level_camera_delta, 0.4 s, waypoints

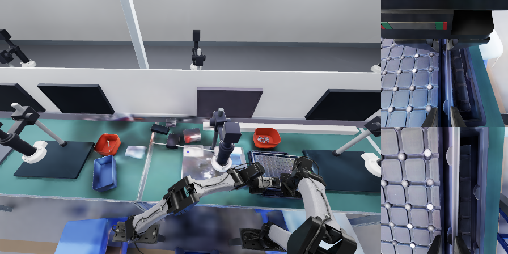R 463 802 234, 19 97 13, -12 16 -98, 15. L 371 801 245, 80 59 -3, -14 14 -98, 15. Camera 890, -1 78 62, 100 1 0

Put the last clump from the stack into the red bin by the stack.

R499510499496500499485 L499512499498500501485
